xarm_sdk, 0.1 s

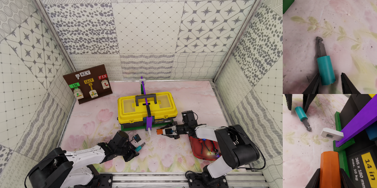R 259 -91 57, 13 85 -50, 90 11 42, 34. L 147 81 21, 16 -62 -77, -85 -48 21, 37. Camera -107 29 895, 62 2 -78, 0 -100 -2
right.set_servo_cartesian([259.1, -90.9, 57.1, 140.2, -49.2, 129.0])
right.set_gripper_position(312)
left.set_servo_cartesian([147.4, 80.5, 20.7, 164.3, -37.3, -50.9])
left.set_gripper_position(339)

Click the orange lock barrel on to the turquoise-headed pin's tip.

right.set_servo_cartesian([259.1, -90.8, 57.2, 140.1, -49.3, 129.1])
right.set_gripper_position(0)
left.set_servo_cartesian([161.3, 79.6, 30.6, 182.3, -41.8, -61.9])
left.set_gripper_position(347)
